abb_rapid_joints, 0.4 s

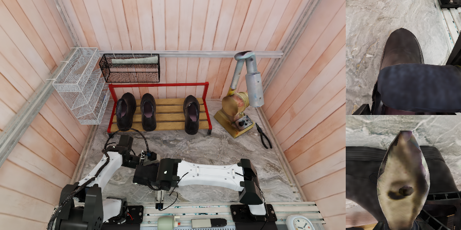R joints 82 118 110 -70 24 -99, 130 123 153, 41 13 -90, 0 99 14, 33. L joints -6 71 37 -48 57 81, 178 144 119, -1 -84 -54, -100 1 0, 68. Camera -120 78 871, 64 -2 -77, -1 -100 1
T_ROB_R: MoveAbsJ [81.6,118.2,109.9,-70.3,23.7,-99.2], vmax, fine, tool0;
T_ROB_R: g_MoveTo 32.9;
T_ROB_L: MoveAbsJ [-6.0,71.2,37.1,-48.3,56.8,80.6], vmax, fine, tool0;
T_ROB_L: g_MoveTo 68.0;

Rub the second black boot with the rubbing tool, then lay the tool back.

T_ROB_R: MoveAbsJ [85.5,115.0,110.0,-76.2,22.8,-80.3], vmax, fine, tool0;
T_ROB_R: g_MoveTo 0.0;
T_ROB_L: MoveAbsJ [-6.6,70.9,37.0,-48.8,55.6,81.7], vmax, fine, tool0;
T_ROB_L: g_MoveTo 27.7;
